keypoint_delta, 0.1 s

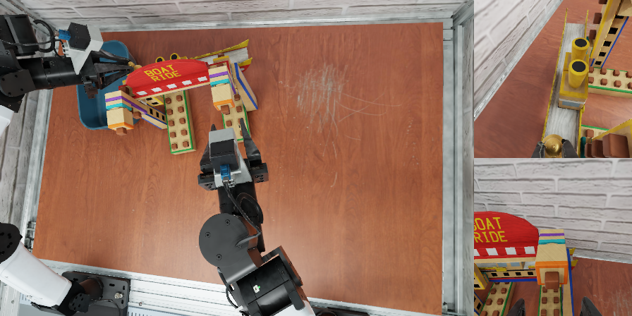R -84 413 87, -17 17 97, 98 7 16, 44. L -324 495 251, 78 54 31, 35 2 -94, 12. Camera 696, -16 98 10, 99 17 0

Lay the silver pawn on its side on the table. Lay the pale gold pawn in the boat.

R500500500496500499504500501 L500507503496501509505502487
